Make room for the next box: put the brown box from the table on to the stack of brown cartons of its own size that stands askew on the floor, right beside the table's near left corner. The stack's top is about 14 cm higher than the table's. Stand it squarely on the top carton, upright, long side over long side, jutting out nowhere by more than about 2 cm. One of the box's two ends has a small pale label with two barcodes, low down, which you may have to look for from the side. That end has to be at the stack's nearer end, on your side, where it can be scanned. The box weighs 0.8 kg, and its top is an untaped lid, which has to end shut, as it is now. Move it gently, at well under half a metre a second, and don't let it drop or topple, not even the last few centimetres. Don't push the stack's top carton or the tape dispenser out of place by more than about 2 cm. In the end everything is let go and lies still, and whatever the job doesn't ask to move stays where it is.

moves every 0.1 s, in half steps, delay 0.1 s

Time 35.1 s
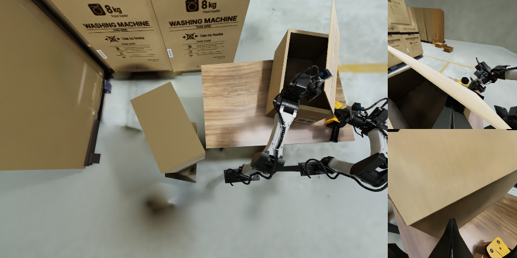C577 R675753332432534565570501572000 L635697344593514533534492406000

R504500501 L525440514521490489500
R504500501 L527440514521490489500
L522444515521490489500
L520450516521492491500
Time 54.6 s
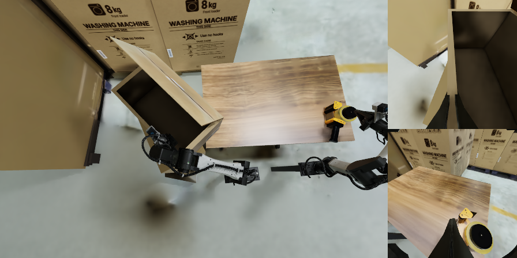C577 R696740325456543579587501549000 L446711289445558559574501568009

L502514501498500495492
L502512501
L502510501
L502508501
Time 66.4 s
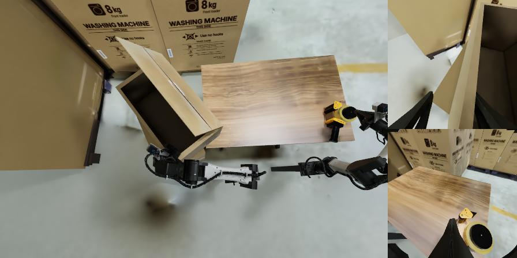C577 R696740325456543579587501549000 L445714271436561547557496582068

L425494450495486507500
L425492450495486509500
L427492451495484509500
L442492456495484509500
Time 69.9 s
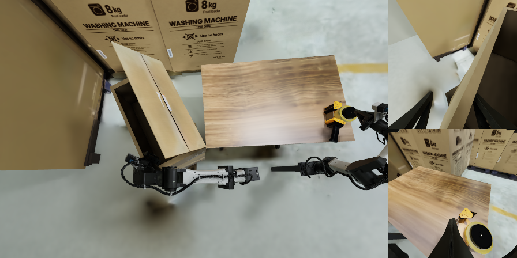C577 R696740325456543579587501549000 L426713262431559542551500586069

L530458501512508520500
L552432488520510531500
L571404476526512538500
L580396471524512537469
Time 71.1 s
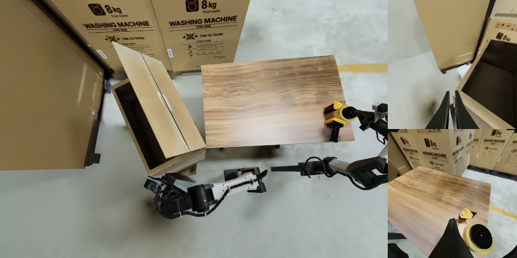C577 R696740325456543579587501549000 L446691240414532541544503590010

L595466536504524506491
L604468529503522503500
L588476534504522501500
L604462546505524504500
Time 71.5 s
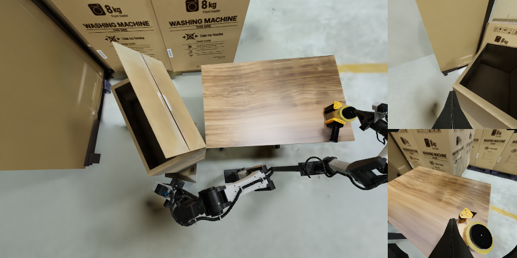C577 R696740325456543579587501549000 L456685238413529540544505590000

L623448553506524507500
L644428566506526511500
L620432572504526512500
L623428588505530515500
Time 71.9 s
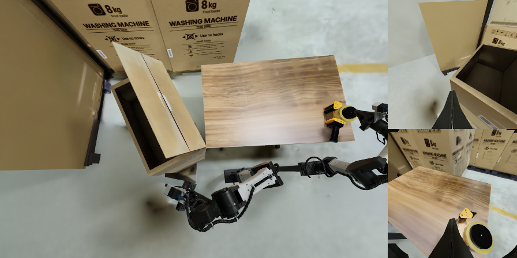C577 R696740325456543579587501549000 L468677238412526541543506590000

L619436599509534510500
L623438609512534507500
L600454596511532504500
L584462605512532502500
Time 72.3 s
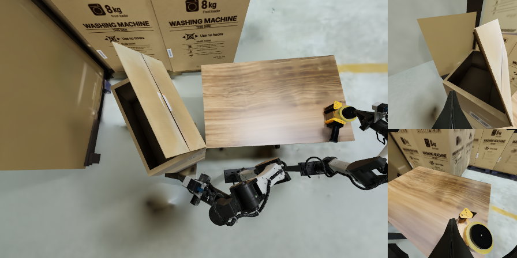C577 R696740325456543579587501549000 L480666246413519545547510588000

L566470613515534499500
L556472618517532496500
L533476609515520495500
L515480602512510496500
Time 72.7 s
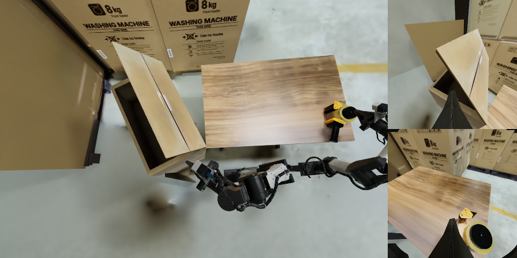C577 R696740325456543579587501549000 L485662261420517557559505581000

L503488576510504495500
L489492556508494497500
L481496549507492498500
L468502528503498497500
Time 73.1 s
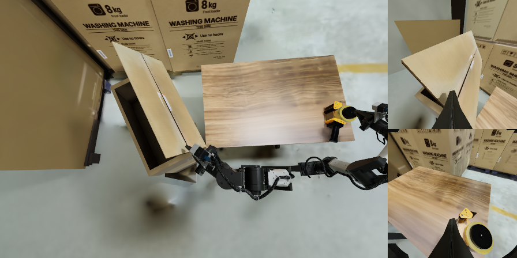C577 R696740325456543579587501549000 L482663274421519558559500581000

L457504501499502497500
L444516479496506494500
L448526480494514493500
L475526499494520493500
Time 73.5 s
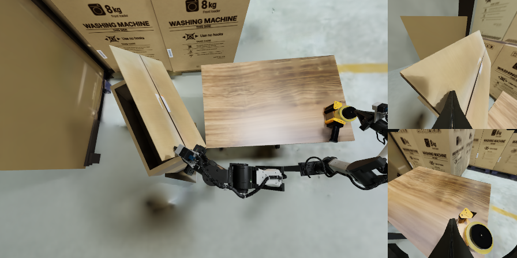C577 R696740325456543579587501549000 L470665267417522551552499585000

L484534509493526491500
L485538511492528493500
L492532514494528493500
L486546514493528491500
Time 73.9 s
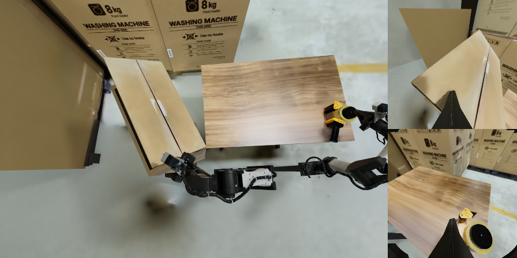C577 R696740325456543579587501549000 L462671262419528551553500585000

L482554513494528489500
L492544516495526492500
L492552516495526492500
L491560518495526492500
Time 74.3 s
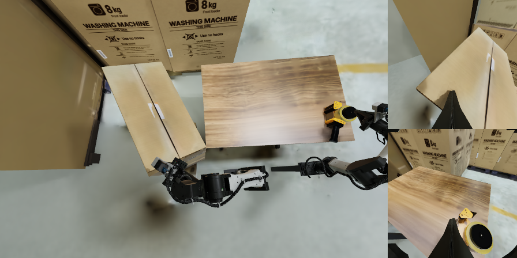C577 R696740325456543579587501549000 L455678259422534552556500583000

L497554520497526492500
L490570520498526489500
L485578518498526489500
L491566522499526491500
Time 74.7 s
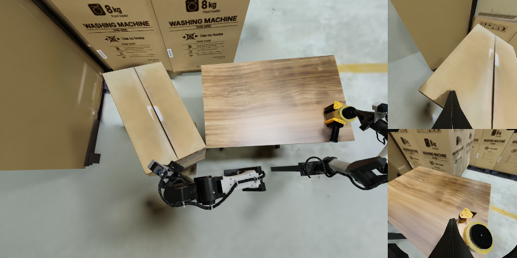C577 R696740325456543579587501549000 L451687256425541553558500582000

L491564522498526493500
L496558526499526497500
L500556528499524497500
L504544529501522498500
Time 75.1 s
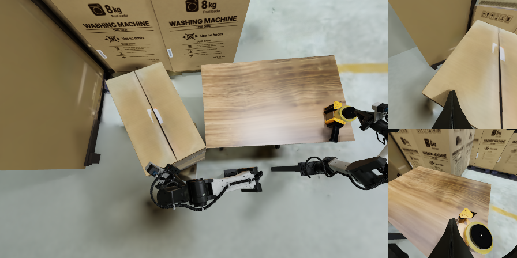C577 R696740325456543579587501549000 L448699254430547553560499580000

L509528531501522503500
L509524531503522503500
L512526530504520501500
L514520531504520501500
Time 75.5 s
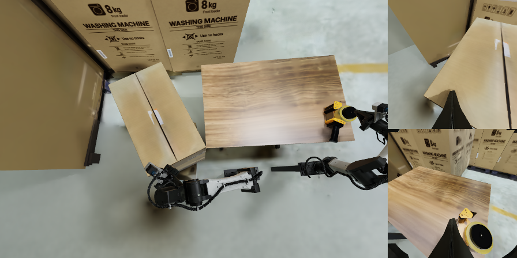C577 R696740325456543579587501549000 L446704254431549554561500579000

L516514532504520501500
L518512532503520503500
L518516532504520501500
L518520532504520500500
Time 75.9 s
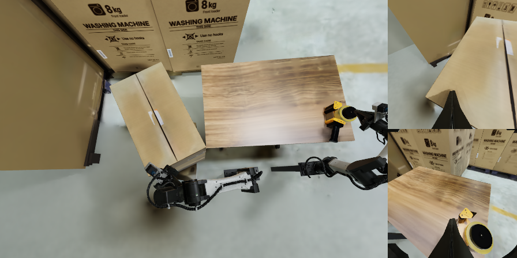C577 R696740325456543579587501549000 L446706254432550554562501578000

L519514533506518500500
L521514534507518498500
L524514533508516497500
L528514534507516494500
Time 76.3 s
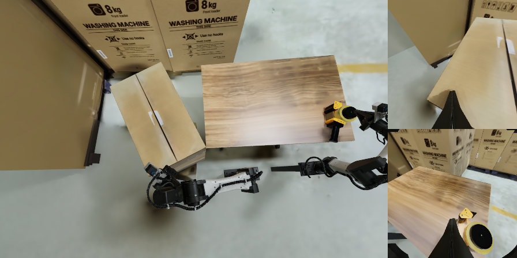C577 R696740325456543579587501549000 L445706254431548554563503578000

L528514534507516494500
L528514532507516494500
L528514532507516494500
L525514529507514492500
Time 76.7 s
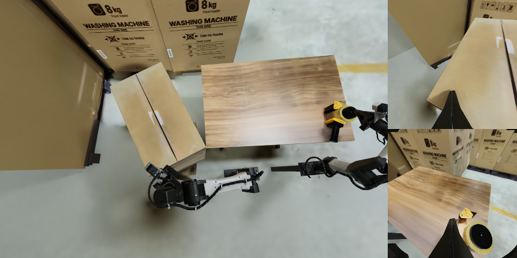C577 R696740325456543579587501549000 L445706254432547556565504576000

L519514522506510490500
L515514516504506491500
L511512511503504493500
L508510507501502492500
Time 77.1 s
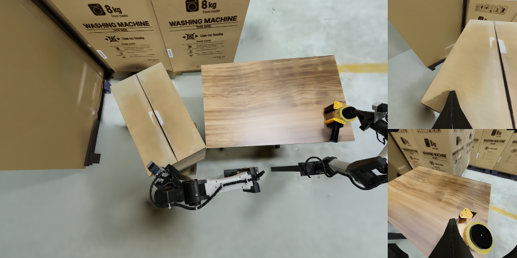C577 R696740325456543579587501549000 L447706256434546559567502574000

L506510507501500492500
L505510504500500494500
L505510504500500494500
L505510504500500494500
L505510504500500494500
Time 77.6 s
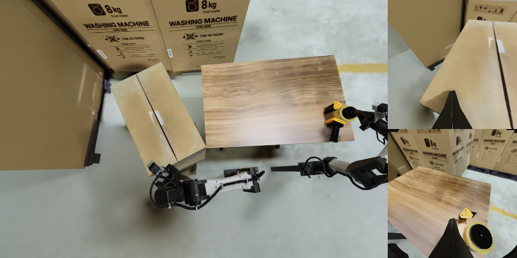C577 R696740325456543579587501549000 L447706256434546560568502573000

L503510503500500494500
L502510501
L502508501
L502508501
L502508501
L502508501
L502510501
L502508501
L500510500
L500508500
R502500501500500500535 L509484493500498496535
R502500501500500500535 L517460483500498496535
R502500501500500500540 L526452459499498497540
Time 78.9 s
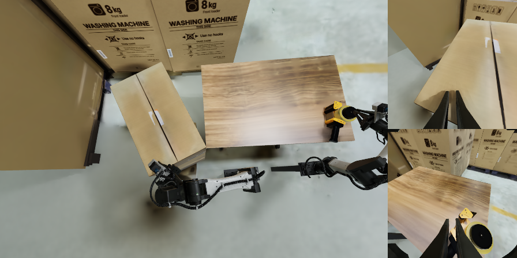C577 R696740325456543579587501549035 L452706259439550562570496572034

R502500501500500500540 L521448440497496507540
R502500501500500500535 L522446431496496516535
R502500501500500500516 L517444438496498522516
L508442452494500526500
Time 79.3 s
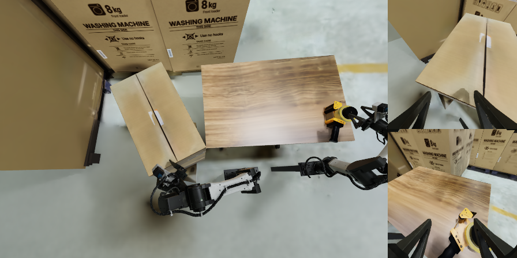C577 R696740325456543579587501549078 L459703251442554561568490573078

L495448462496500526500
R500500500500500500516 L490452464494500526516
R502500501500500500516 L486452463494500526516
R500500500500500500509 L485450460494498528508
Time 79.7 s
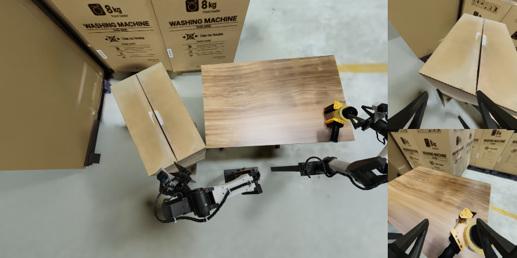C577 R696740325456543579587501549093 L462702249443554562568488572093

L487450461493498529500
L488454463494498528500
L486450463493498529500
L484452464493498529500
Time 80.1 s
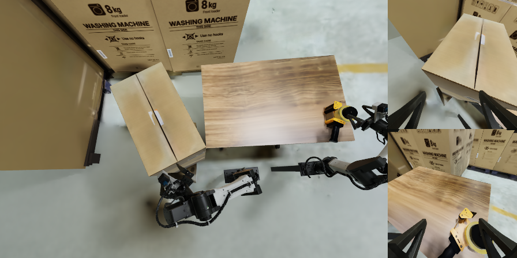C577 R696740325456543579587501549093 L464701247443554562568488572094

L481456467493498529500
L477460472494498528500
L474460473494498528500
L472460472493498529500
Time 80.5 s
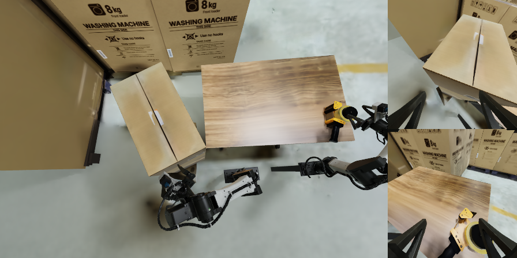C577 R696740325456543579587501549093 L465700247444554563568488572094

L472458472493498529500
L475462476492498527500
L474468484493498525500
L476478489493500519500
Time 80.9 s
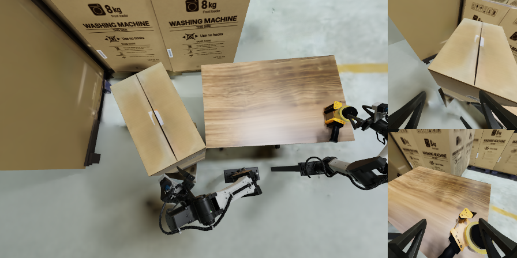C577 R696740325456543579587501549093 L463697244439550562568493573094

L480486490494500515500
L486490492496500509500
L490494494497498507500
L495498496
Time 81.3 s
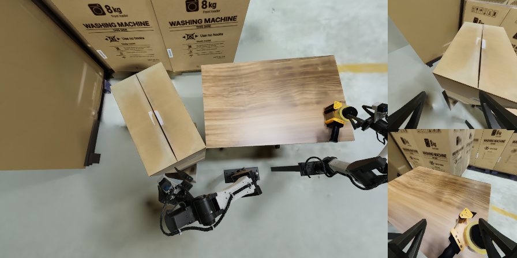C577 R696740325456543579587501549093 L461695243437548561569498573094

L496500499
L502504501
L506504502
L506504502
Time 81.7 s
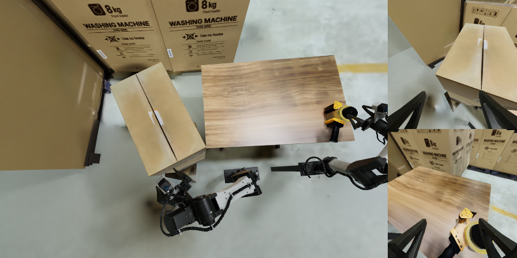C577 R696740325456543579587501549093 L460695243436547561569500573094

L506500502
L507498503
L507496503
L506496502
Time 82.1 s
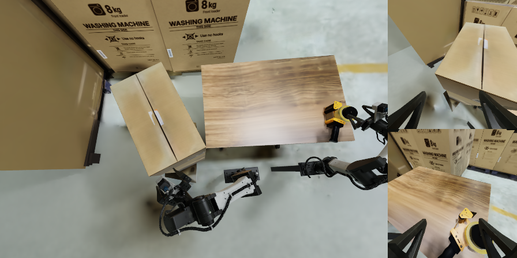C577 R696740325456543579587501549093 L460696243437548561568498573094

L506494502
L504496501
L504498501
L502498501
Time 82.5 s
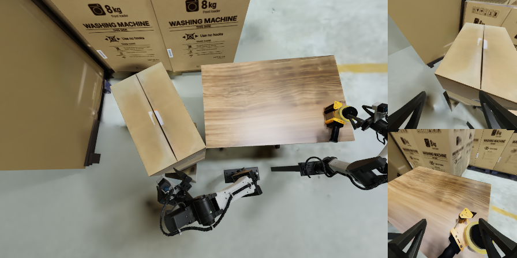C577 R696740325456543579587501549093 L461695243436548561568499573094

hold
hold
hold
hold
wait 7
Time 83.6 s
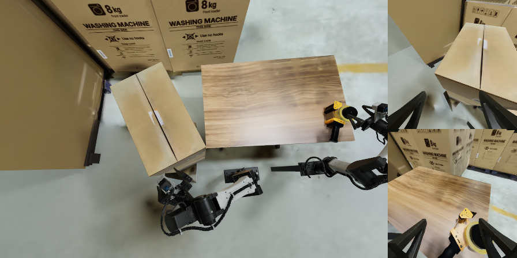C577 R696740325456543579587501549093 L461695243436548560568499573094

hold
hold
hold
hold
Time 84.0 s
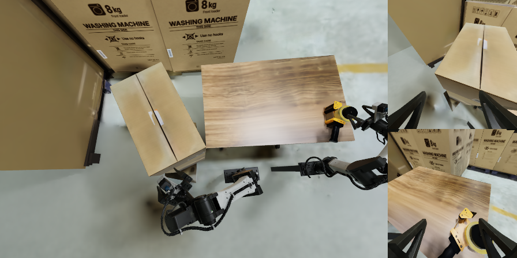C577 R696740325456543579587501549093 L461695243436548560568499573094

done
